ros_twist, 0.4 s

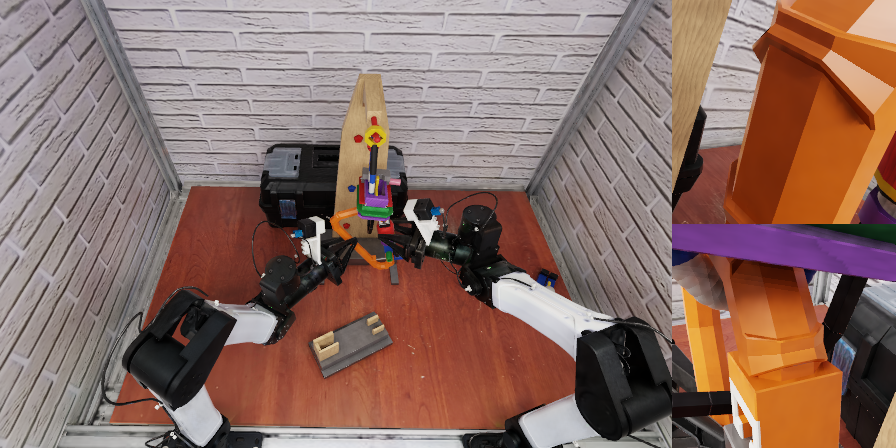R 371 -49 263, 41 91 -12, 91 -40 7, 36. L 370 30 225, 67 -73 12, -71 -59 39, 16. Camera -116 65 887, 63 -1 -78, 1 -100 1

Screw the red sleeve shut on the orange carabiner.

right_twist: {linear: {x: 0.003, y: -0.001, z: 0.002}, angular: {x: -0.01, y: 0.12, z: 0.62}}
right_gripper: {position: 0.033}
left_twist: {linear: {x: 0.002, y: 0.002, z: 0.002}, angular: {x: 0.00, y: 0.00, z: 0.04}}
left_gripper: {position: 0.001}
